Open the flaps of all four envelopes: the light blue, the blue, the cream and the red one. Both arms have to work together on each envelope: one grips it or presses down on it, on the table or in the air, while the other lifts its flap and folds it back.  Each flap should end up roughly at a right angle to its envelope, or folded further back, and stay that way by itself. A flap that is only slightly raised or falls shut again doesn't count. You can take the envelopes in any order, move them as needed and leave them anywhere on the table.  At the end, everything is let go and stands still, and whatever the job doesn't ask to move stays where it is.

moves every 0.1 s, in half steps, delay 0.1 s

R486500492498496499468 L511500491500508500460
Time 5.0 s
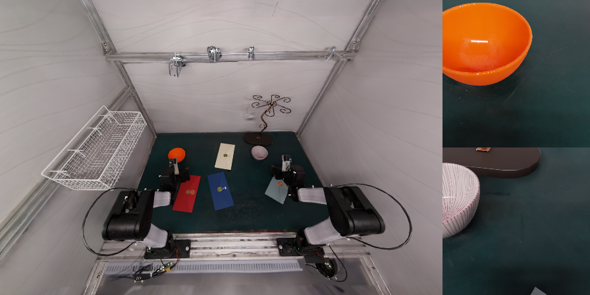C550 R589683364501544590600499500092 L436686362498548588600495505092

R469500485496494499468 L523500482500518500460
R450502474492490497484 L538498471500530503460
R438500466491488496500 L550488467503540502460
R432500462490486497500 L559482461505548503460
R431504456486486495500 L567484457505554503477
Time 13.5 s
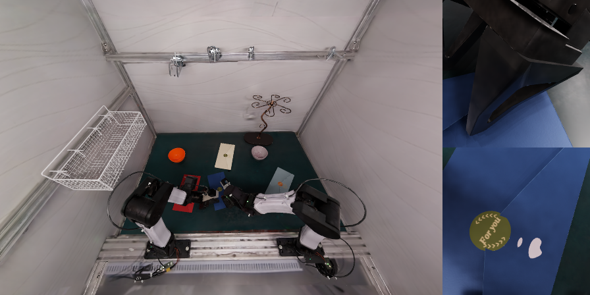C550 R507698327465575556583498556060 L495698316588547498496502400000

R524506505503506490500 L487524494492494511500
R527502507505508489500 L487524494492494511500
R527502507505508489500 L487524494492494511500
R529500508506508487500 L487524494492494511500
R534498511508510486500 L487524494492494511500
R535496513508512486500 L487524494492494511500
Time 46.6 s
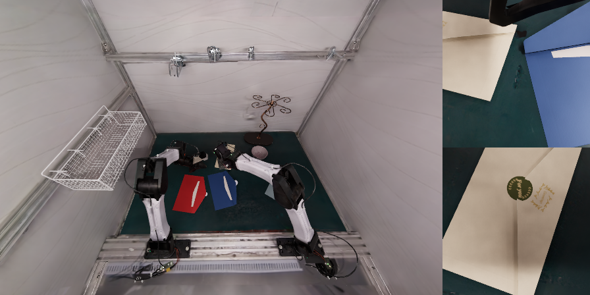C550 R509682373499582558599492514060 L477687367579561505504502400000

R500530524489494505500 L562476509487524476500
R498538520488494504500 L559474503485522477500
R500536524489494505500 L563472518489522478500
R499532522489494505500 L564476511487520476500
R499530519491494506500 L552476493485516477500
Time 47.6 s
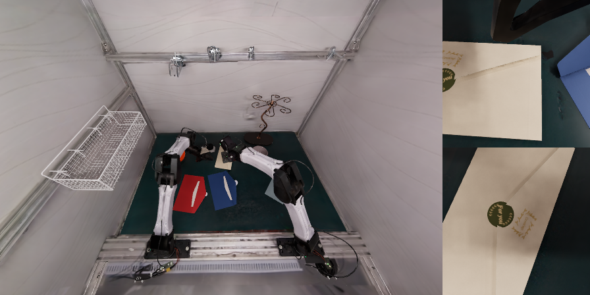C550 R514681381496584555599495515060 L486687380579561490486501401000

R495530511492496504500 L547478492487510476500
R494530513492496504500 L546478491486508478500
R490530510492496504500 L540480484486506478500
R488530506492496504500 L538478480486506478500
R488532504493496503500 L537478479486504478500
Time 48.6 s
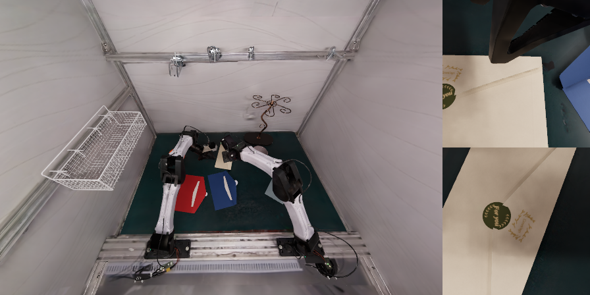C550 R514684382495585552599496516060 L490687380580558484481499402000

R494500505 L516482499496500485500
R497492505 L509482501498498489500
R499490504 L503486500500498493500
R499492502 L500492500
R499492502 L499492502
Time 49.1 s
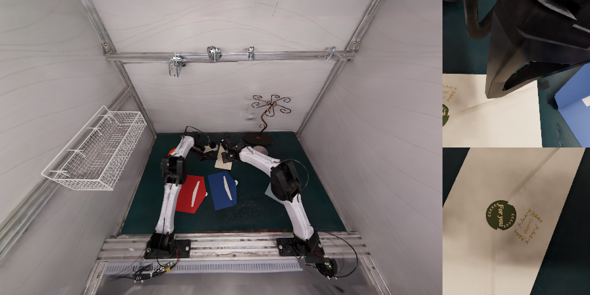C550 R513686383493586551599498517060 L493686379583552481480496402000

R500494500 L498488506
R500496500 L498488506
L498486506
L498486503
L499486502
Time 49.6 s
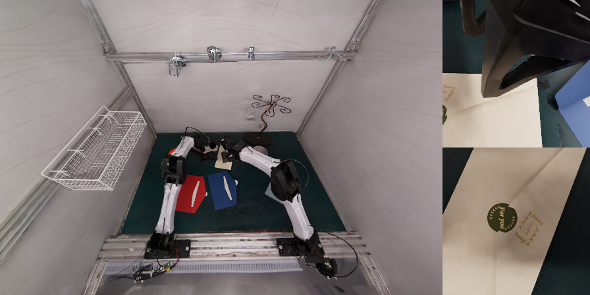C550 R513686383493586551599498517060 L493687379584551482480497402000

L499490502
hold
L497504500
L498506499
L500506500
L500506500
L500506500
L498506499
L498506499
L497506500
L500506500
R504514501503500500500 L503522500
R506528502506502502500 L507540497499502504500
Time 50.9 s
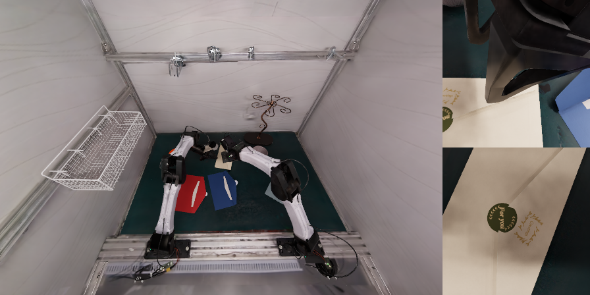C550 R513686383493586551599498517060 L493684380584552483481498402000

R509542501508504503500 L508556496
R507540505511504505500 L512564496
R500524510511504505500 L512564496
R495512514510502507500 L508558499
R494500515508500506500 L506548499
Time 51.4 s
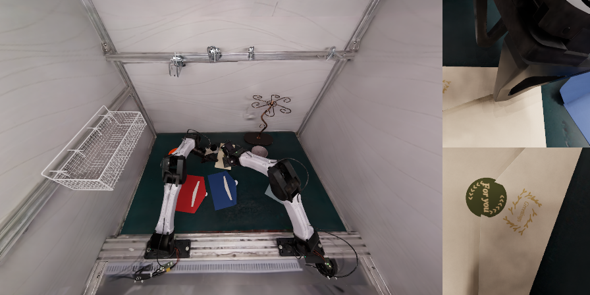C550 R515696381495586551599497515060 L494691379583553482480498402000

R497510508 L503548500
R502518501500500500500 L501548498
R504522498 L502550497
R503520500 L502552494493502503500
R504526498497500498500 L501554491492502501500
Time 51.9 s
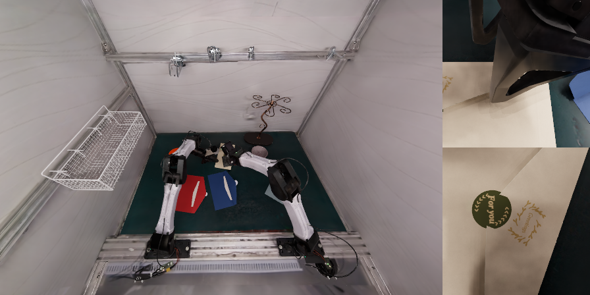C550 R514695383493584554599498515060 L494694380583553484480501402000

R502532497 L501556491492502501500
R503538495494500498500 L500550493494502501500
R503538495494500498500 L502542494
R503538495494500498500 L502538494
R503538495494498498500 L502536494
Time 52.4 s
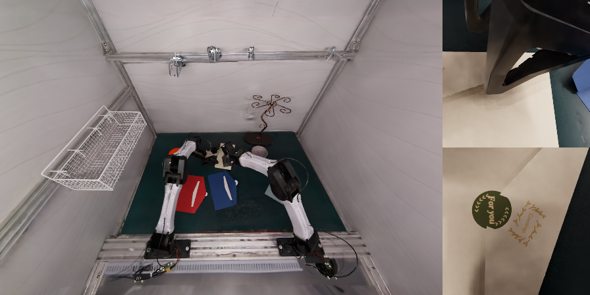C550 R514696383493584554599498515060 L494698380583553483480499402000

R503536495494498498500 L501536491
R503532495495498497500 L501536491494502501500
R502522497 L501536491494502501500
R502514497 L501532491
R502514497 L500528493
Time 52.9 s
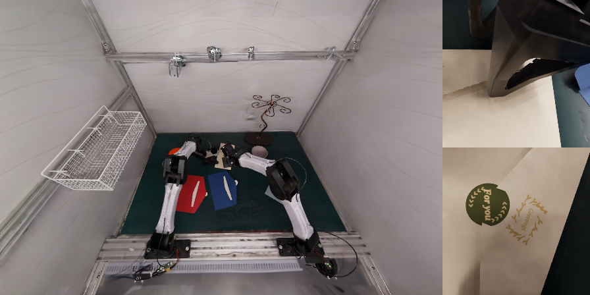C550 R514698382494585553599498515060 L494699380583552483480499402000

R502514497 L500528493
R501512498 L500526493
R502512497 L500526493497502508500
R502512497 L500526493497502508500
R501512498 L500526493497502508500
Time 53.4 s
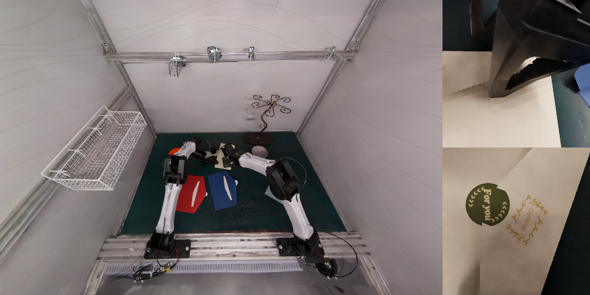C550 R514698382494585553599498515060 L494699380585550483481499402000

R501512498 L500526493497502508500
R502512497 L500526493497502508500
R502512497 L500526493497502508500
R501512498 L500526493497502508500
R502512497 L500526493497502508500
R508508499499502494500 L496526492497502508500
R514506500500504493500 L491526491497502508500
R522504501503506490500 L487526491497502508500
R526500501502508487500 L483528490496502509500
R532498503504508483500 L484528491496500509500
R537494504505510482500 L485528490495500511500
R538494505505510482500 L485526490495500511500
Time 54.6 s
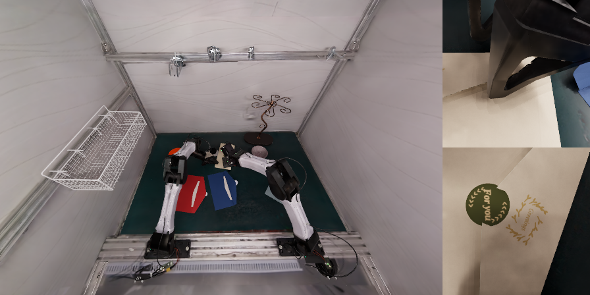C550 R514698382494585553599497515060 L494699380585550483480501402000

R538494505505510482500 L485526490495500511500
R537496504504510483500 L485526490495500511500
R533496501503508485500 L485526490495500511500
R530496499502508487500 L485526490495500511500
R530496499501506488500 L485526490494500513500
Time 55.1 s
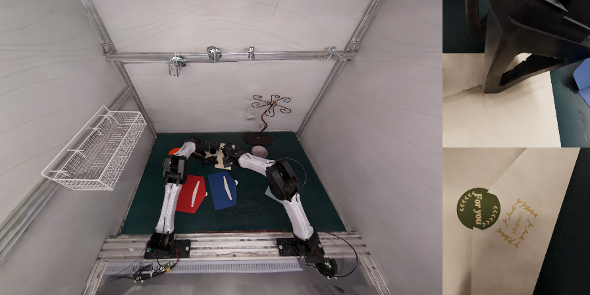C550 R516698383497583555599494513060 L494699380586549483480501402000

R526498498501506488500 L485526490494500513500
R522498496500504490500 L485526490494500513500
R520498497499504492500 L485526490494500513500
R515498496497502493500 L485526490494500513500
R515498496496502495500 L485526490494500513500
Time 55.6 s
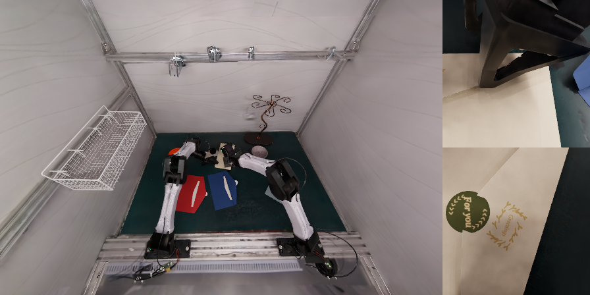C550 R517698384501583556599492511060 L494699380586549483480501402000

R514498498498502496500 L485526490494500513500
R512498496 L485526490494500513500
R512498496 L485526490494500513500
R512498496 L485526490494500513500
R512498496 L485524490494500513500
R512498496 L487524491494500513500
R511498495 L488524489494500513500
R512498496 L488524489494500513500
R511498495 L487524491494500513500
R510500497 L487524491494500513500
R510498497 L487524491494500513500
R510498497 L487524491494500513500
R510498497 L487524491494500513500
R510498497 L487524491494500513500
R510500497 L487524491494500513500
R510482500501502496500 L487524491494500513500
R512466501504502498500 L487524491494500513500
R512450504508504499500 L487524491494500513500
R510432510512504501500 L487526491494500513500
R508420516518506503500 L487526491494500513500
R508416520520506502500 L484526491494500513500
